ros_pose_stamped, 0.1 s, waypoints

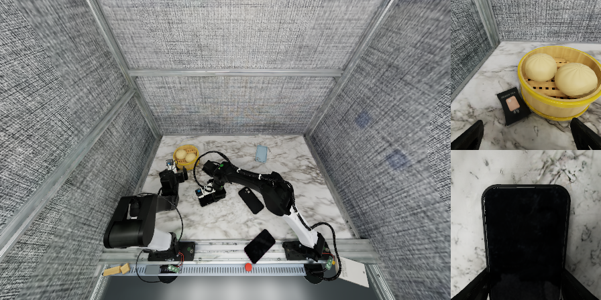R 261 128 15, -11 26 -96, 92 40 0, 74. L 381 352 91, 91 21 -36, 21 -98 -5, 94. Camera -60 64 795, 64 0 -77, -1 -100 0
right_pose: {position: {x: 0.2615, y: 0.1278, z: 0.0150}, orientation: {x: -0.543, y: -0.827, z: -0.081, w: 0.120}}
right_gripper: {position: 0.0740}
left_pose: {position: {x: 0.3811, y: 0.3517, z: 0.0910}, orientation: {x: -0.820, y: -0.073, z: -0.562, w: 0.080}}
left_gripper: {position: 0.0944}

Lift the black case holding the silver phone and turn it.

right_pose: {position: {x: 0.2665, y: 0.1283, z: 0.0448}, orientation: {x: -0.578, y: -0.797, z: -0.106, w: 0.140}}
right_gripper: {position: 0.0523}
left_pose: {position: {x: 0.3811, y: 0.3518, z: 0.0911}, orientation: {x: -0.820, y: -0.073, z: -0.562, w: 0.080}}
